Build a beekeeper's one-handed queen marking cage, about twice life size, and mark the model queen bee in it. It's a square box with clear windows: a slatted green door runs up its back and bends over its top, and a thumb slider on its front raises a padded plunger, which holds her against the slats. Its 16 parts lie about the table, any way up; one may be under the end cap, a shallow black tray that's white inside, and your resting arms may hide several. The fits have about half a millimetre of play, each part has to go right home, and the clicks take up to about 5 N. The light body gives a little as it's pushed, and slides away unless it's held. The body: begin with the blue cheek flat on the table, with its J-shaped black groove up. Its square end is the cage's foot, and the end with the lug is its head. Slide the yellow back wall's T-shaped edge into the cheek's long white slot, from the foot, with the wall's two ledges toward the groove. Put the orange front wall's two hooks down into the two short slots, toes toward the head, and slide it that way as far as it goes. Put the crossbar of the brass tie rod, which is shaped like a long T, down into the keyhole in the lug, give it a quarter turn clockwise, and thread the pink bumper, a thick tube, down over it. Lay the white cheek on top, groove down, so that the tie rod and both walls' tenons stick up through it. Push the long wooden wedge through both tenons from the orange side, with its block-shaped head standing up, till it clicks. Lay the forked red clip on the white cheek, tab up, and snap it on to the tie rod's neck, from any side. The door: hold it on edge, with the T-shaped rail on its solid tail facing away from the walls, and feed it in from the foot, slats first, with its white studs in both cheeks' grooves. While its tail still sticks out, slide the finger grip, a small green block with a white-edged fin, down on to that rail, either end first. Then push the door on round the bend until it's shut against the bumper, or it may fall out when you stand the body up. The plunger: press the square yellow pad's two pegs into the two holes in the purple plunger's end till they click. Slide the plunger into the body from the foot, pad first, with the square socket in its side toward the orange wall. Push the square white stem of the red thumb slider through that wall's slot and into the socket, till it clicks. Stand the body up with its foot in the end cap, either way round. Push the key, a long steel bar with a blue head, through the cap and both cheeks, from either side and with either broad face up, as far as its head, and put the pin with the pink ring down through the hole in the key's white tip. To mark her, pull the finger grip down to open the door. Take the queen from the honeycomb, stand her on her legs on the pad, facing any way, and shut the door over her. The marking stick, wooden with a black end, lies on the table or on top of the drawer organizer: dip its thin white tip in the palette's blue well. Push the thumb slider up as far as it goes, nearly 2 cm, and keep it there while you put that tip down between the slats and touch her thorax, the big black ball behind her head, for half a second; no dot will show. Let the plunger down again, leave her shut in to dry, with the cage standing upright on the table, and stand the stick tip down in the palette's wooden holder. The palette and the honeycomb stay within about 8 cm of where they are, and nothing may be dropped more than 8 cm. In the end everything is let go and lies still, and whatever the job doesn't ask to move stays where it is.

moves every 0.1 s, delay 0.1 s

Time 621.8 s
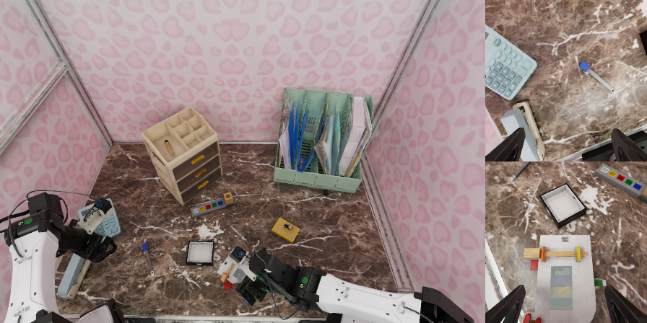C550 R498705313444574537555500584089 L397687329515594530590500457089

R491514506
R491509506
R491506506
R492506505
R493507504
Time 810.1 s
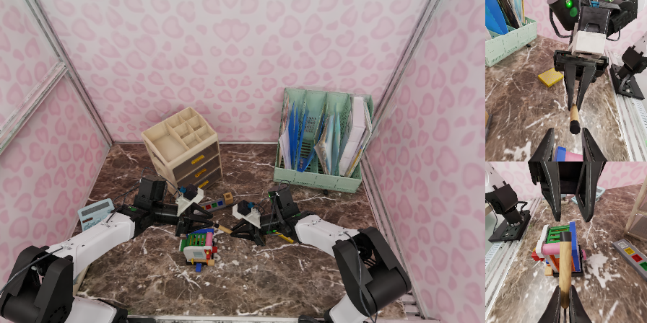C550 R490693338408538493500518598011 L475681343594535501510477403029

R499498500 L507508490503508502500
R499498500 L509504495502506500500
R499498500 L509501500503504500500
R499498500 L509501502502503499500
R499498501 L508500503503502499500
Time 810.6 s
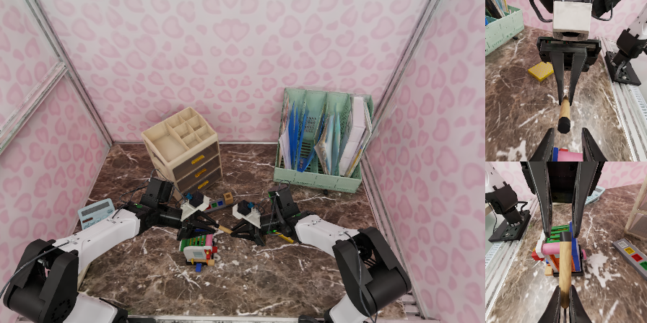C550 R490693338408538493500518598011 L477685340591540494502479402029

R499498501 L506498505503502498500
R499498501 L504497505502501498500
L503497504
L503496504
L503496504
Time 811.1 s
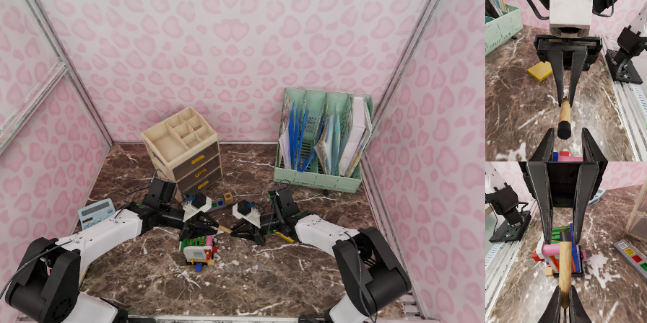C550 R489692338407537493499518598011 L478686340591541493502480402029

L503497503
L503496502
L502495501
L502495500
L501497499
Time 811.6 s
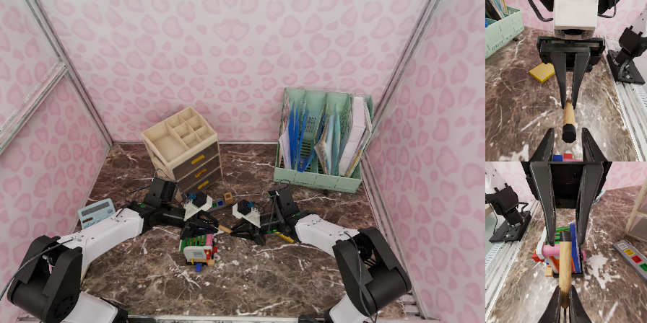C550 R489692338407537493499517598011 L478686341591540494502482402029

L500499498
hold
hold
hold
hold
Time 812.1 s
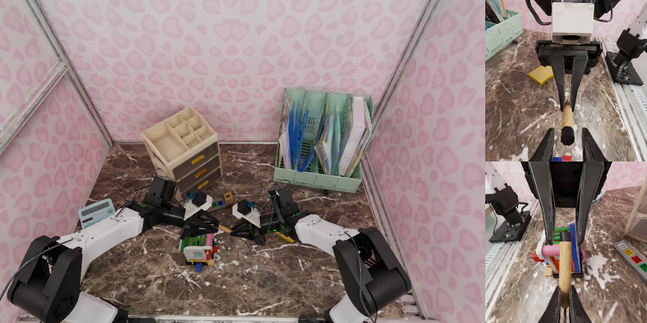C550 R489692339407537493499517599011 L479685341592539493500481402029

L503504499500500501500
L507507499500500502500
L510508499
L510509501
L508509503501498502500
L506509504501497503500
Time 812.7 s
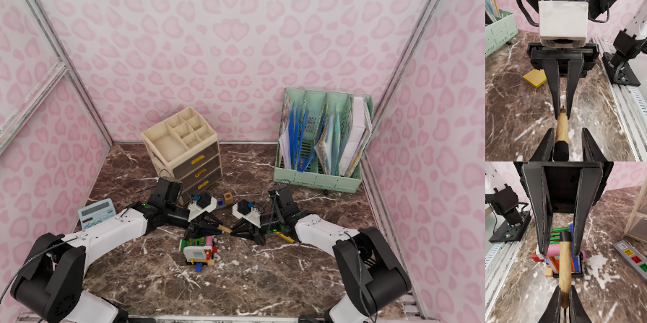C550 R489692339407537493499517599011 L482685339592538490498481402029

L506510504501497503500
L506511503500497503500
L504511503500497503500
L502510503500497503500
L499509503501497503500
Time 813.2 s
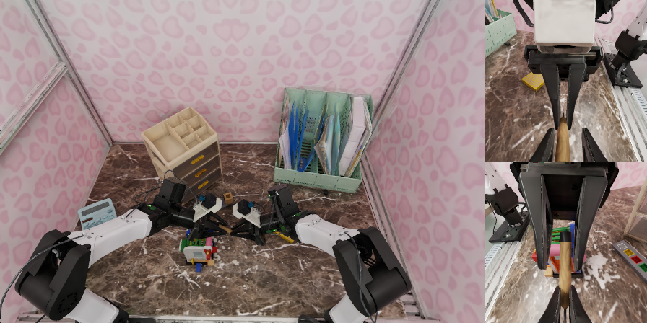C550 R489692339407537493499517599011 L485686339592538490497481402029

L498509502501497503500
L498509502500497503500
L498509501500497503500
L498507501500498502500
L499505501
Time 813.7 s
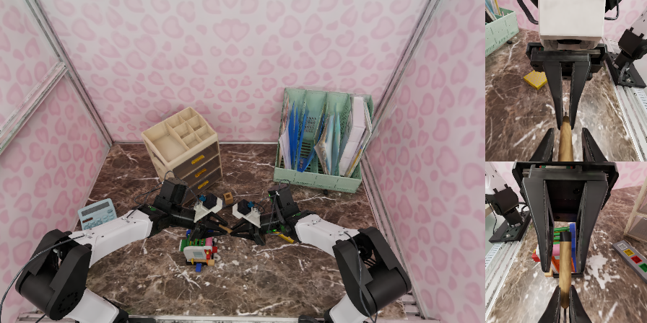C550 R489692339407537493499517599011 L485688340592540492500481402029

L499502501
hold
hold
L500500500500500500471
L500500500500500500471
